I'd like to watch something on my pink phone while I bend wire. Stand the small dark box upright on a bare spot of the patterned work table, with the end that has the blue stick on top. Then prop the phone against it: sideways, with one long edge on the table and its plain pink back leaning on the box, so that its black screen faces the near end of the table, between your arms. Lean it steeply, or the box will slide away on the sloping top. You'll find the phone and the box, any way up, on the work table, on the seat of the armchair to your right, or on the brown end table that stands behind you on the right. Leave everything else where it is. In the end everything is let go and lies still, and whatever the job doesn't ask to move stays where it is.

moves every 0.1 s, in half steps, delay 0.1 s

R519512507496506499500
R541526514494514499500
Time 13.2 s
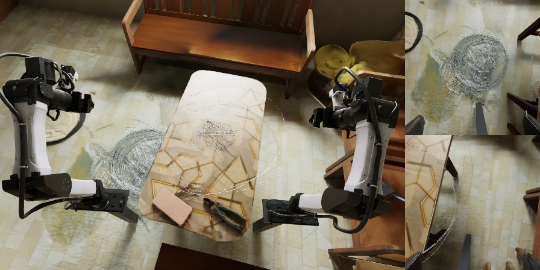C562 R610666360499590544599505491092 L389666372504589545600498496092

R560540519490520498500
R572548519488524498500
R575548517488524498500
R577548510488526498500
R576550504488526498500
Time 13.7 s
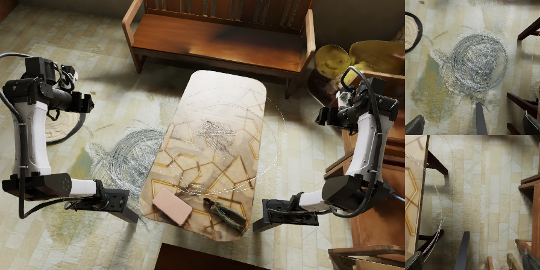C562 R623675364505593537597504477092 L389666372504589545600498496092

R575550502487526496500
R555536502490520498500
R554538496490520498500
R562542492491522497500
R573550491488526498500
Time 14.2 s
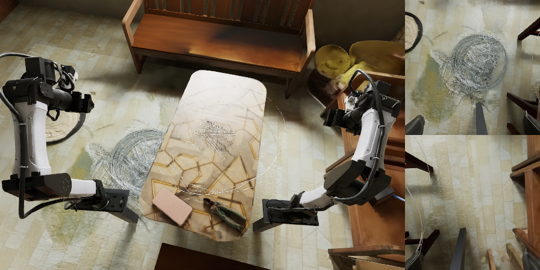C562 R636684364511595529593500464092 L389666372504589545600498496092

R555540491490520500500
R555540491490518500500
R561542490492520499500
R573552489490524500500
R553542490492518499500
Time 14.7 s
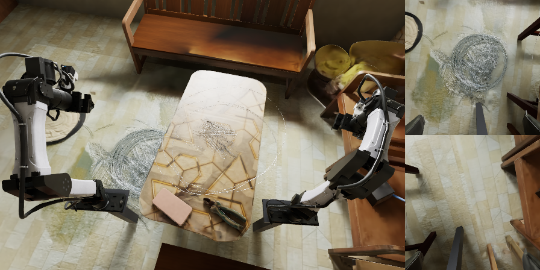C562 R649693363514597521588498452092 L389666372504589545600498496092

R551542490492516499500
R557542491493518497500
R571554489492520499500
R553544488492516499500
R552544486494516499500
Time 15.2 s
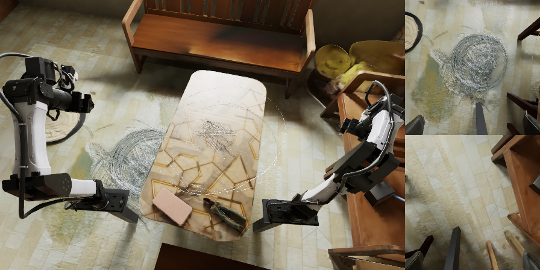C562 R660703361516598514582495444092 L389666372504589545600498496092

R557544487495516497500
R568556481492518499500
R548548482492514501500
R548546484494514499500
R557544487495514497500
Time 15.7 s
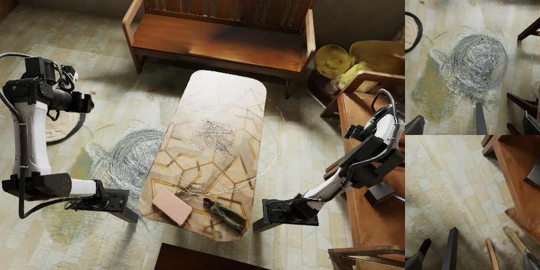C562 R670711359518598510577493437092 L389666372504589545600498496092

R566558482493516497500
R550548484494512499500
R550542486495512497500
R559542489497512494500
R571554485497514494500
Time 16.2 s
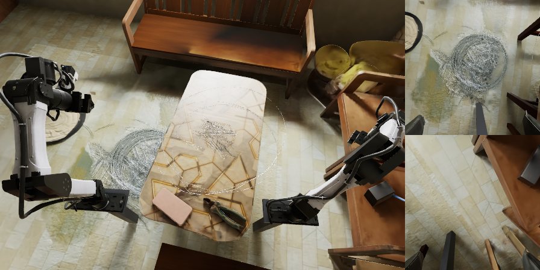C562 R681722356519598506572490431092 L389666372504589545600498496092

R555540487497510496500
R557532489499510494500
R566530494500510490500
R579542490500512490500
R561534490499508492500
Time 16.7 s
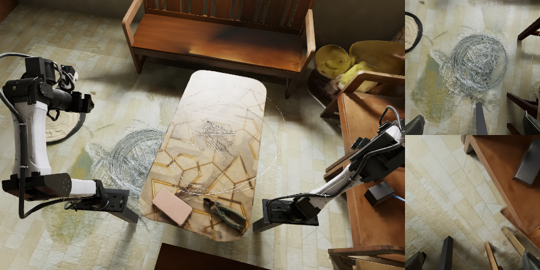C562 R691734353520598502567488426092 L389666372504589545600498496092

R559534489499508492500
R565534490500508490500
R576544484498510488500
R558534483497508492500
R558536483498508490500
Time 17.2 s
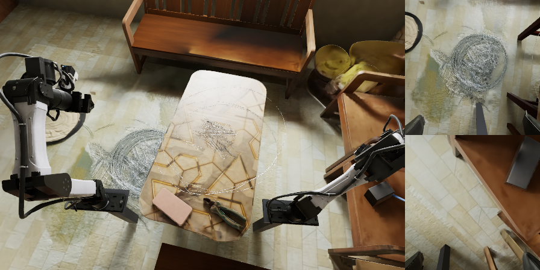C562 R700745348522598499561486422092 L389666372504589545600498496092

R567536486500508488500
R576546480500510486500
R558536481496508490500
R558536481496508490500
R569534485500508486500
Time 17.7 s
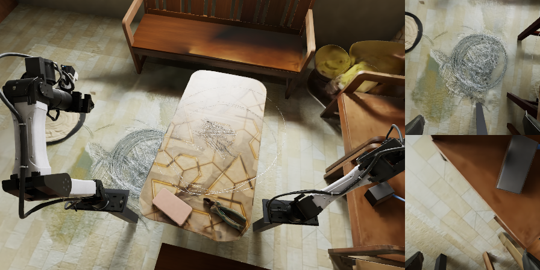C562 R708754345526597497556483419092 L389666372504589545600498496092

R578544482499510482500
R557536479498508488500
R555538477496508488500
R565538478498508484500
R575548474499510482500
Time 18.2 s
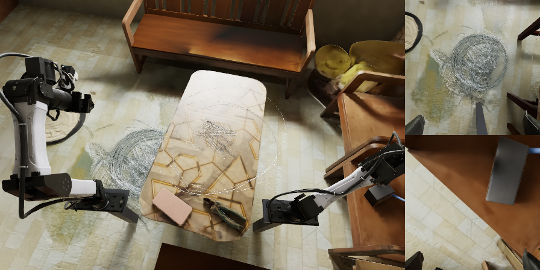C562 R719764341533594496550479416092 L389666372504589545600498496092

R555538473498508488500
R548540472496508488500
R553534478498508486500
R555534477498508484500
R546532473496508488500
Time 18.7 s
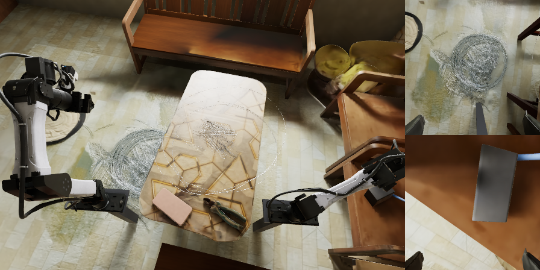C562 R727774336539592493544475414092 L389666372504589545600498496092

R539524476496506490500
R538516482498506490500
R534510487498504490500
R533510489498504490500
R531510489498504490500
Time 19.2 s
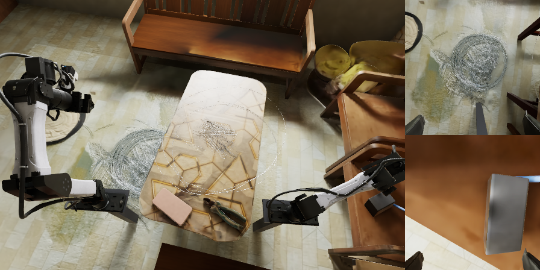C562 R730779333541591491540473413092 L389666372504589545600498496092

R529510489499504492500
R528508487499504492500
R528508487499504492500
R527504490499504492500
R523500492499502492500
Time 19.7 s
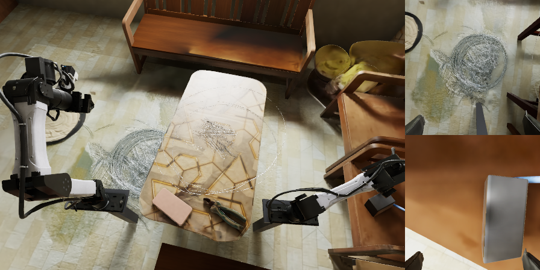C562 R731782331543590490539472412092 L389666372504589545600498496092

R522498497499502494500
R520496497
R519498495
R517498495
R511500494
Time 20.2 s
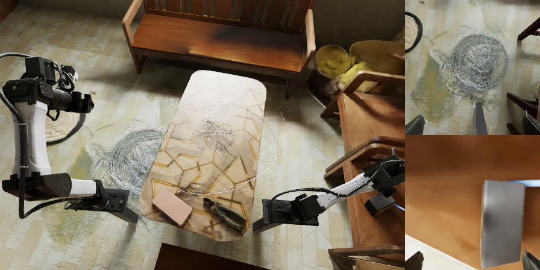C562 R734781331545589490537471412092 L389666372504589545600498496092

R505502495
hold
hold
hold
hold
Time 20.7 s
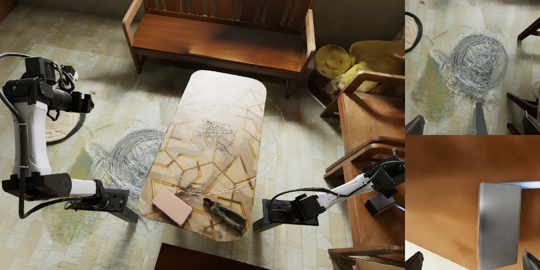C562 R734782331545589489537471412092 L389666372504589545600498496092

R491502481
R480504463498502500500
R468512438
R464508425498504500500
R478486437
R508488458501500494500
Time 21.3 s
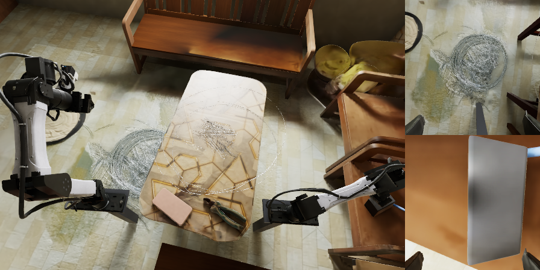C562 R727791317541590485535469412092 L389666372504589545600498496092

R527496480503498491500
R533508491503498491500
R528516496503498493500
R514530496
R512530498
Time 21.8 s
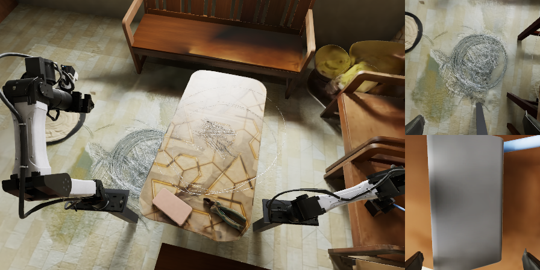C562 R731793313544588484534468412092 L389666372504589545600498496092

R516524501
R517516505
R513508506
R511508506
R511510504
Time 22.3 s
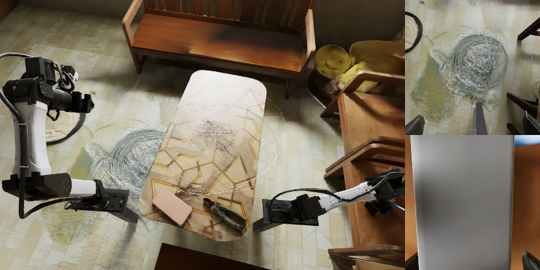C562 R734797312544588484534467412092 L389666372504589545600498496092

R511514504
R509516503
R507512505
R503508506
R501502508
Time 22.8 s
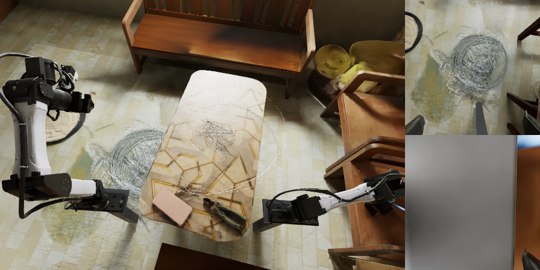C562 R735799312545588484533467412092 L389666372504589545600498496092

R499502508
R499502508
R499502508
R499500506
R499500506
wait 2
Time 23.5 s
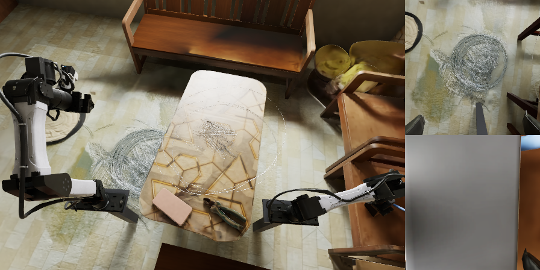C562 R735799312545588485534468411092 L389666372504589545600498496092

hold
hold
hold
R500500500500500500460
R500500500500500500460
R500500500500500500460
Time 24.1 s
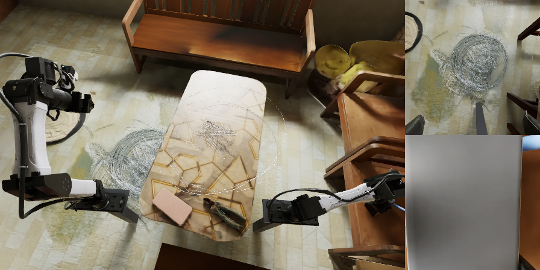C562 R735799312545588486534468411067 L389666372504589545600498496092

R500500500500500500460
R500500500500500500460
R500500500500500500460
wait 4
R496476503 L518504511503506495500
R492452503 L538508522507514491500
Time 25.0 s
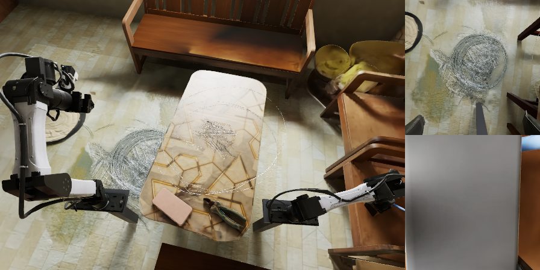C562 R735799312545588486534468411067 L389667372504589545600498496092

R486424512502498500490 L557512529508522487500
R489398522504496497490 L574512531509526482500
R503376530507496493490 L578512530511526482500
R512368553512492484490 L581512524509526480500
R516366574517488479490 L581510516507528479500
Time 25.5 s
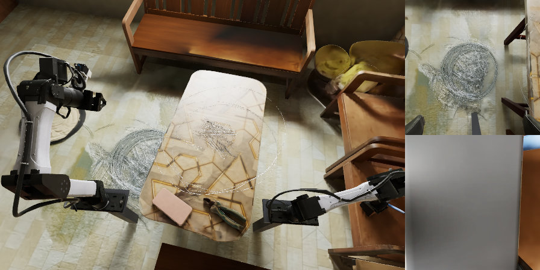C562 R726793313538592488538472412067 L401670379517585549598491480092

R510374590521486479490 L583506513509528478500
R514396575519490481490 L562504508507520483500
R505404570522490482490 L563504502505520483500
R497404569522490482490 L569502501507522483500
R488396577524490482490 L581502501509528480500
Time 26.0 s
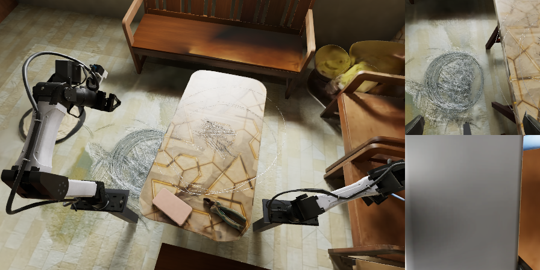C562 R720784323541591499545479413067 L414673383533581549592484465092

R503400570522492482490 L562498496505522483500
R499398573524490482490 L562496494505522483500
R491400572525488482490 L570496497509524480500
R477398574526488484490 L582500495509528480500
R488410567522490484490 L563498490505520483500
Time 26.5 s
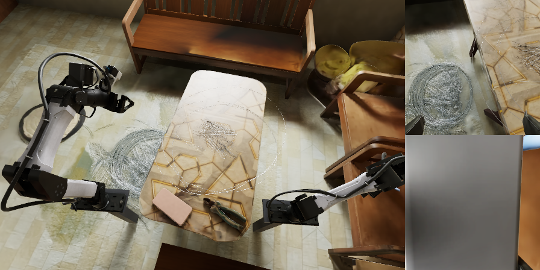C562 R712776333542590512552487415067 L428675384548574547584478450092

R484408567524488486490 L563496488505520483500
R476408567526488486490 L567496488505522483500
R464402568528486487490 L578498484507528481500
R480412564524488486490 L561496486503522483500
R476412565524488486490 L560500483503522483500
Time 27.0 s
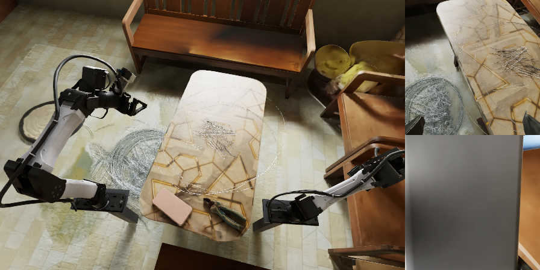C562 R702768342540588524559495419067 L440676384560567543574473438092

R467414562526486488490 L566500482505524483500
R449412563529484489490 L577504476503528481500
R467418558525486490490 L559502479502522486500
R465420560525486490490 L557502477500522486500
R459420561527484490490 L563506474501524484500
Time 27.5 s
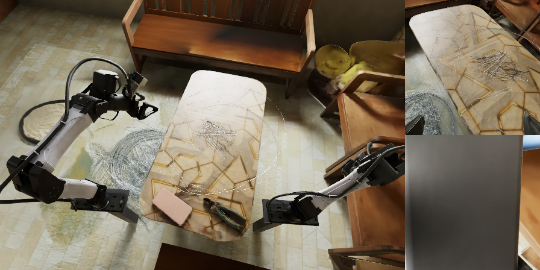C562 R692762348538585536565502424067 L452676382571560537562471427092

R443418564529482489490 L574508470503528481500
R460426557525486490490 L556508473500524486500
R459426559527484492490 L554508469498524486500
R455426560527482492490 L558504469501526484500
R440424566529480493490 L567506461501530484500
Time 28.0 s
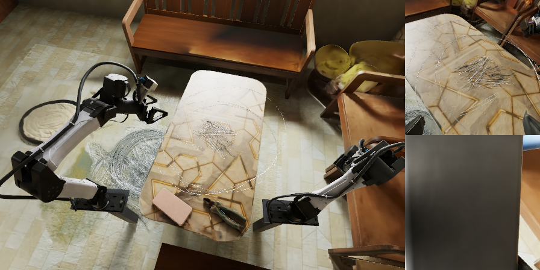C562 R680756355535581547572509431067 L464677378582550528547470417092

R455430560525482492490 L551508466498522488500
R453430560527482492490 L549510462500522486500
R449430561527480492490 L550506460501524484500
R436428567527476494490 L557510453501528484500
R450434558525480494490 L542508461498524488500
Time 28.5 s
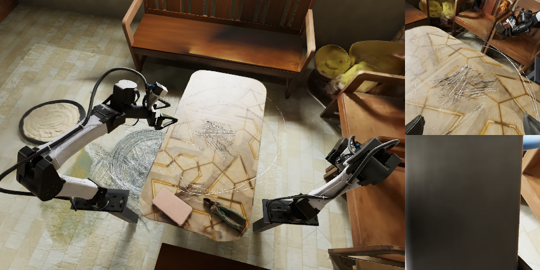C562 R668751363528576558580515442067 L476678372590540518531470410092

R451434560526480496490 L540512459498524488500
R447434561528480496490 L542510457502524486500
R434430569530476495490 L549512448501528484500
R446434559526480496490 L534514456498522488500
R446434557526478496490 L529516455498524488500
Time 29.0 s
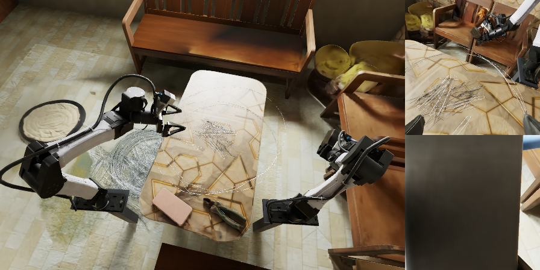C562 R656747371520571568587520454067 L484680365595531506515472405092

R443434560526478496490 L530512449500524486500
R432430569528474496490 L535514440500528486500
R444436557526478496490 L525514452497524492500
R444434553526478496490 L518512461497520494500
R437434552526478498490 L514508463501518492500
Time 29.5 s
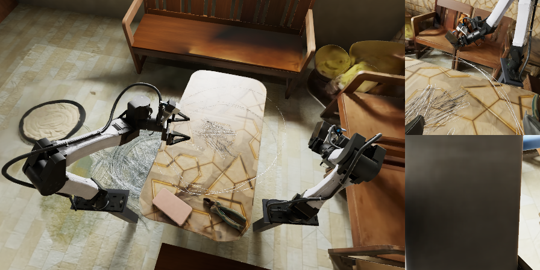C562 R646743379511565575592523467067 L490681357597524494501474404092

R422430561526474498490 L516508459501518492500
R437434552524478498490 L511510466497514494500
R436434546524478500490 L507508479498510498500
R432432545526476500490 L502506488496506499500
R416428548528472500490 L502504490498506500500
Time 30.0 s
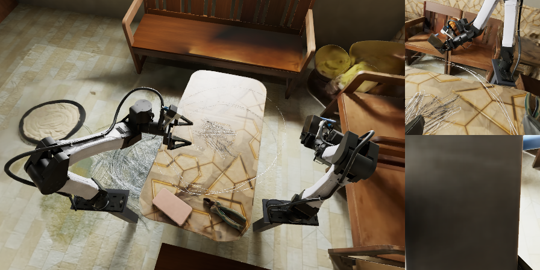C562 R634739386501560580595525481067 L492682353597520489494475403092

R432432541526476500490 L503504491
R431432535525476502490 L503502491
R426432532525476502490 L501502494
R411426536527472502490 L501500496
R426432530525476502490
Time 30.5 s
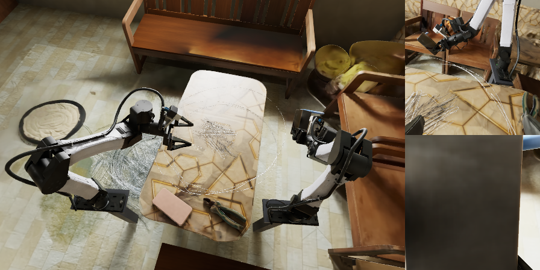C562 R620735391488553584596527497067 L492682352597520486492474404092

R425432526525476504490
R423432522525476504490
R406428523525472506490
R424432518523476504490
R423430512523476504490
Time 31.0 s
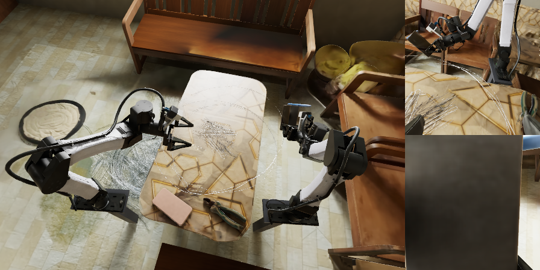C562 R606731395474546585595529513067 L492682352597520486491474404092

R418430509523474506490
R402428509525470506490
R420434506521474507490
R421434500521476507490
R418430497524476508490
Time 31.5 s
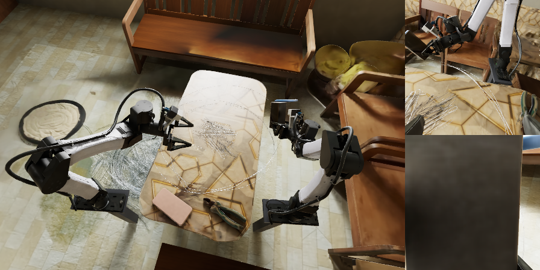C562 R593727395462541583591531527067 L492682352597520486491474404092

R404426495524470508490
R422432496521474507490
R424432492522476509490
R421430488522474509490
R406428482522470511490
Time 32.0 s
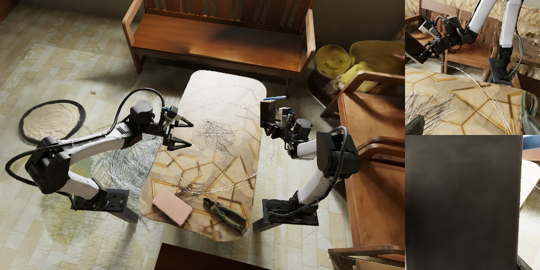C562 R579722394449534579585532541067 L492683352597520486491474404092

R425432483522474509490
R426432479522474509490
R423432474520474509490
R408428468522470511490
R427432473520474511490
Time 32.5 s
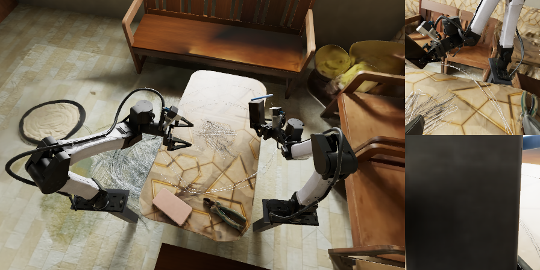C562 R564718390436528571576533556067 L492682352597520486491474404092

R430434468518474511490
R429436462518474511490
R414430455520470513490
R431434462520474511490
R435436460518474511490
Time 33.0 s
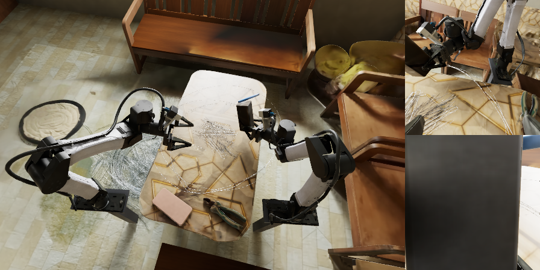C562 R551714384424521561565533569067 L492682352597520486491474404092

R434436454518474511490
R422430443518470513490
R438436453518474511490
R442436450516474512490
R441438445516474514490
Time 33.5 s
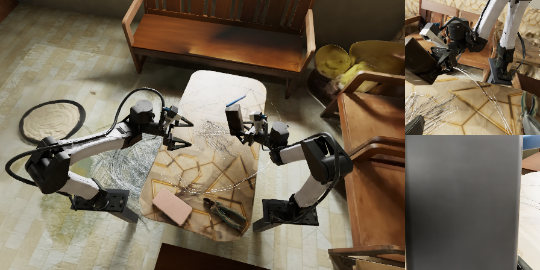C562 R540710377415516550553533578067 L492682352597520486491474404092

R431432432519470515490
R447438444516474514490
R450442441514474512490
R450440437514474514490
R440434424517468516490
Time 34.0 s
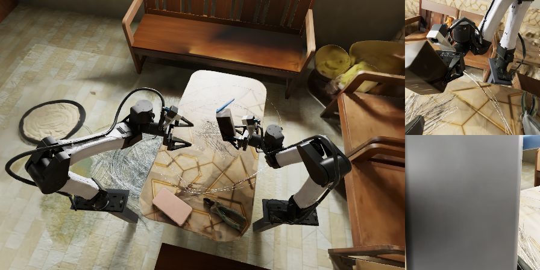C562 R529706367408510537538532587067 L492682352597520486491474404092

R454440438514474514490
R462442437512476512490
R466444437512478514490
R463442433514476514490
R468446438512478512490
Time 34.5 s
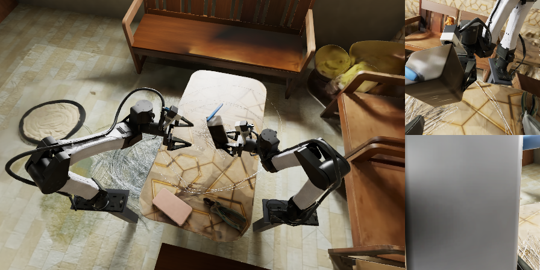C562 R520702356402504522522530593067 L492682352597520486491474404092

R476452453512482510490
R484452460512486512490
R486454464512488512490
R487456466510488511490
R489462467507490509490
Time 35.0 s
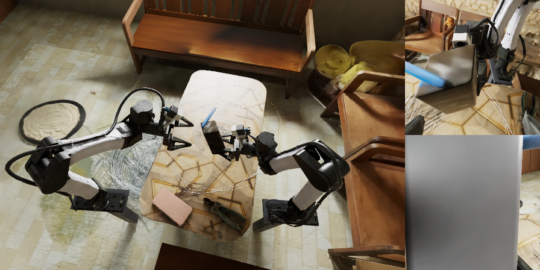C562 R517699350401502513513529595067 L492682352597520486491474404092

R491460469507490509490
R491458469510490511490
R491456469510490511490
R494458473510492511490
R497460478509494509490
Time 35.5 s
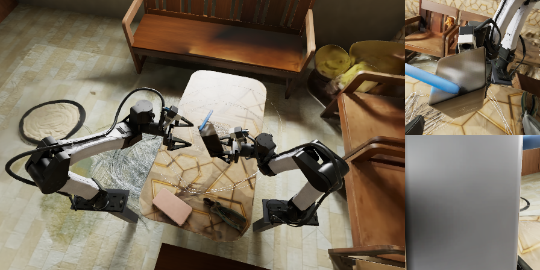C562 R515699347400501509509529595067 L492682352597520486491474404092

R499462482509496509490
R500462484509496509490
R500464484509496509490
R498462484509496509490
R498468488507498507490
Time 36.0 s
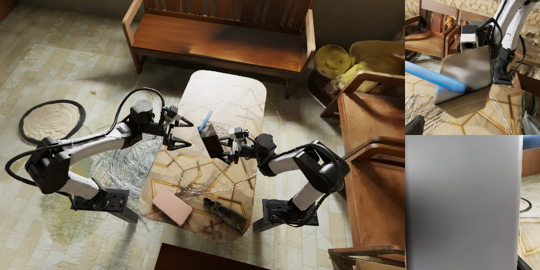C562 R515697345400499508507527596067 L492682352597520486491474404092

R499480492505500505490
R500494498
hold
R501504504
R501502504
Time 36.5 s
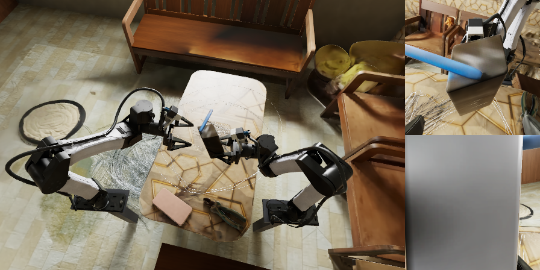C562 R515694344400496507505525597067 L492682352597520486491474404092

hold
L517502493500498502500
L536504486501496506500
L554508485501496506500
L556510495501494504500
L551512502501492504500
L535508507500492502500
